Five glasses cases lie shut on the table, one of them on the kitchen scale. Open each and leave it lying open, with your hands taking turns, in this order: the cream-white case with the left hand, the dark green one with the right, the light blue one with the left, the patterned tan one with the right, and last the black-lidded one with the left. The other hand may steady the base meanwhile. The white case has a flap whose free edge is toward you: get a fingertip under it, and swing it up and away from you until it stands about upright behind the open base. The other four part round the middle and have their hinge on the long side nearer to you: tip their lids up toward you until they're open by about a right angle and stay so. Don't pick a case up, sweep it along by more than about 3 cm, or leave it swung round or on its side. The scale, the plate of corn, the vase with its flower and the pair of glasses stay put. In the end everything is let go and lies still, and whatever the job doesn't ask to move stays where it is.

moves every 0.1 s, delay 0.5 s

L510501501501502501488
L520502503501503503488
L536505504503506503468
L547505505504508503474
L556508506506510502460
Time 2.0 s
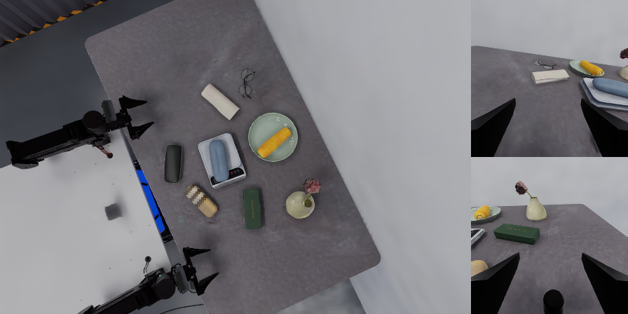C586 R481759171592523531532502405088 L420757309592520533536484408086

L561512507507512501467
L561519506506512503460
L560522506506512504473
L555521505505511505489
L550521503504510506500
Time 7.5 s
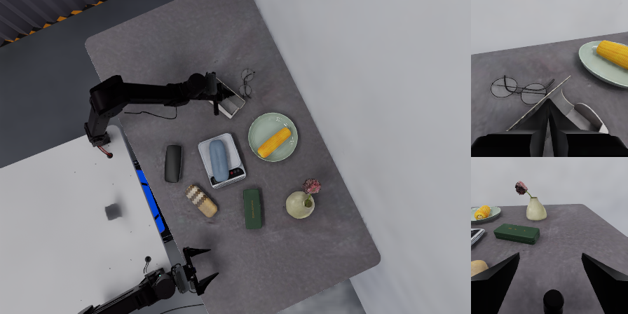C586 R481759171592523531532502405088 L500776332590544507508499400000

R503500503502503503500 L497497495
R506500505504507506500 L492494490
R512497508508514509500 L485484481
R518490510511519510500 L482476476
R523487514515525513500 L484480471493492504515
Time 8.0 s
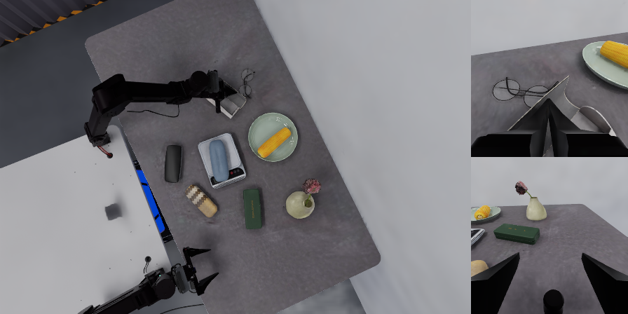C586 R481759171592523531532502405088 L501777333590544507508499400000

R526490517518528515500 L487489467484483510515
R527495520519531519500 L487496461477475515531
R527500520519533522500 L485497459473471517522
R526504521519535524500 L485494458472468518533
R525508521519536526500 L484493457470466519523
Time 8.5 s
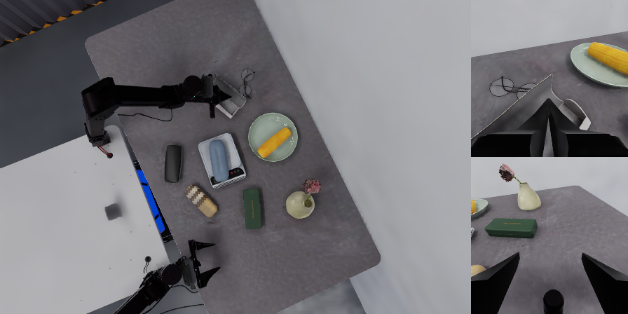C586 R485763176590541516512512401088 L494770325589545507509497400003

R524510522519536527500 L482494454470465520534
R522511522518536528500 L482495454470465521523
R521510521517535528500 L481499454470466522524
R519511520516533528500 L481499455471466521514
R516510518515530526500 L482499456473468520508
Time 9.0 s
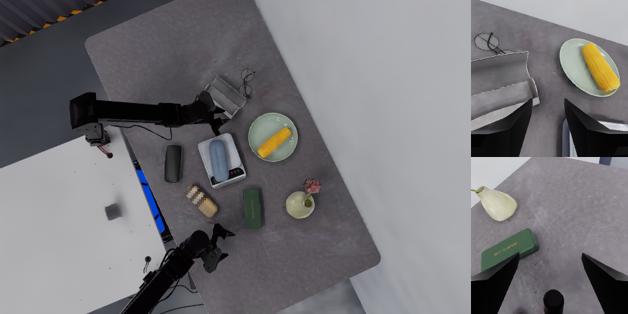C586 R500764188567574489451533419088 L490764300567573515556465425058

R514509518513528525500 L483500457475471519500
R511508516511525522500 L484501463478475517500
R509507513509522519500 L485501467481477516500
R505505508506516515500 L488501476486482512500
R503504505504512512500 L490502482490487509500
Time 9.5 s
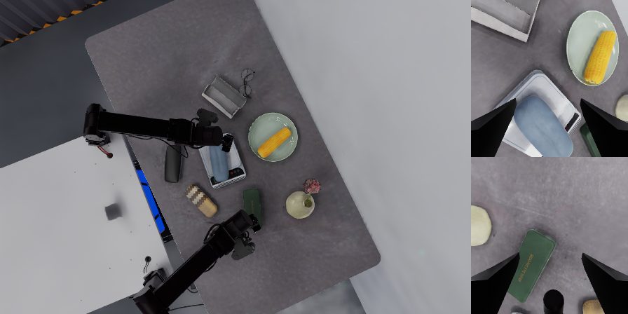C586 R512769200524596490409519464088 L486761278537593501591464480087

R500503501501507508500 L493502491495493506500
R498503499499503504500 L496502497499497503500
R497502498498501502500 L496502500
R498502498 L497502501
R498502498 L497501501
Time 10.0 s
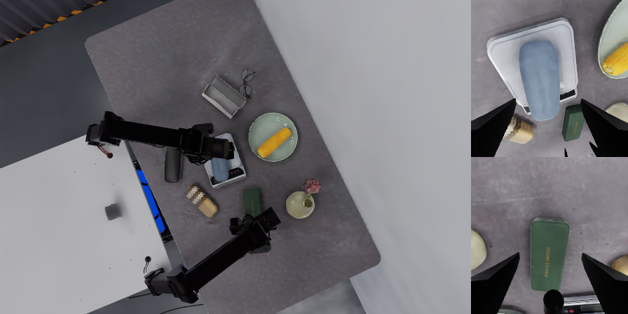C586 R517771206502600501401502490088 L483760266523596485597479513087

R499502497 L497500501
R499501498 L498501501
L499501501
L499500501
hold
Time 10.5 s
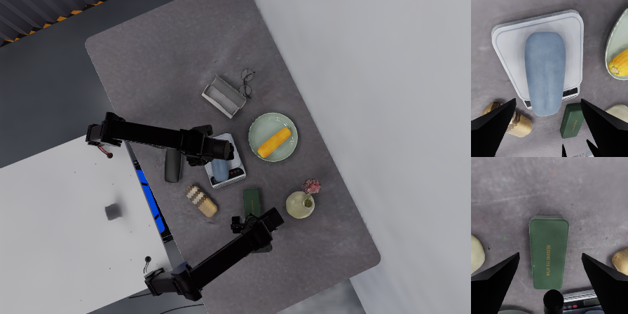C586 R517771207500600501400500492088 L482761264521596484597481515087

hold
hold
R502509501
R504517502
R504522502
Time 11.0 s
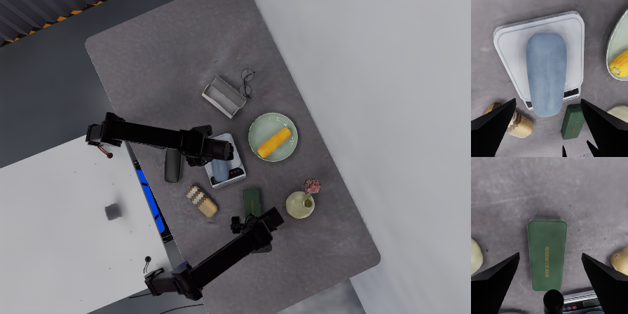C586 R516771206499600500400499493088 L482761265521597485597481515087

R503522501
R502516501
R502512500
R501507500
R501505500
R501503500500501500494
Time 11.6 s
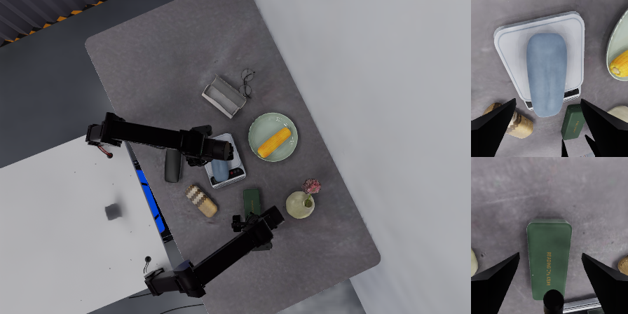C586 R517778207498600499400498493088 L482761265521597485597481515087

R500502499500501500494
R500502499500501500488
R500501499500500500488
R500501499500500500488
R500501499500500500488
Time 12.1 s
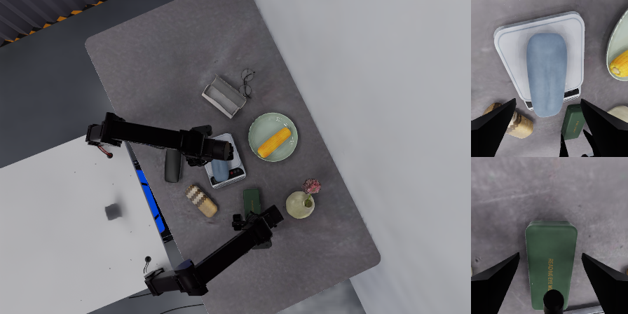C586 R518781207499600500400499493086 L482761265521597485597482515087

R500500500500500500488
R500500500500500500489
R500500500500500500494
R502495500501500494494
R503491500501500488494
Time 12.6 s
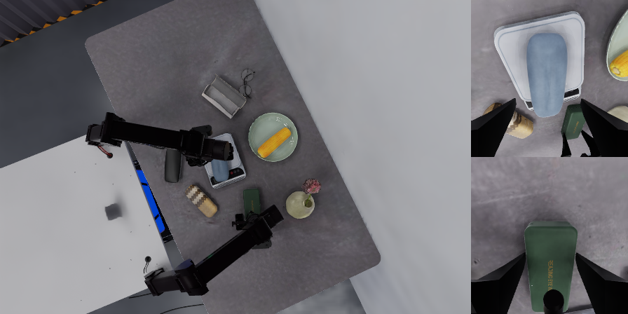C586 R518781207499600499400499494067 L482761265521597485597482515087

R503488500501500480504
R503487503502500474500
R503488504503500470500
R504489505504500469500
R504489505504500469500
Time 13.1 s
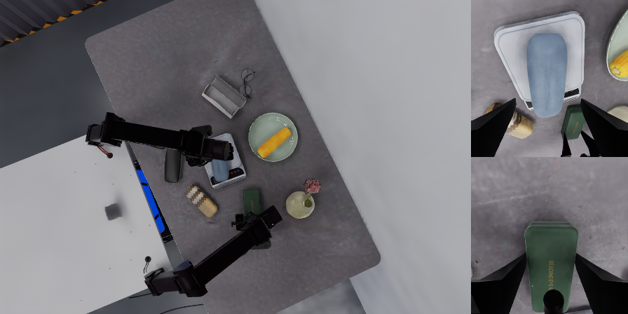C586 R517781206504600500400504494067 L482761265521597485597482515087

R504488505504500469500
R503489505504501469500
R502489505504501469500
R501489505504500469500
R499490505504499470500
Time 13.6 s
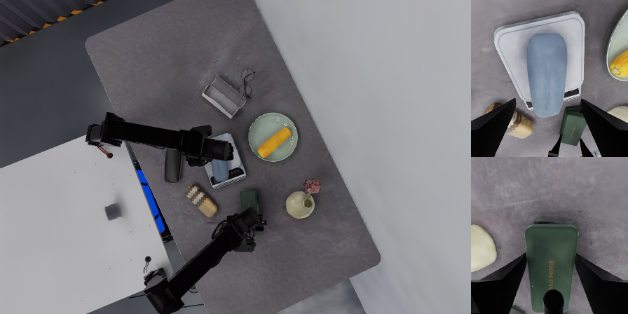C586 R514777205547588502412547493067 L482761265521597485597482515087

R498494505504499475500
R497497505504499481500
R499497505503499490500
R500498505502498496500
R501499505
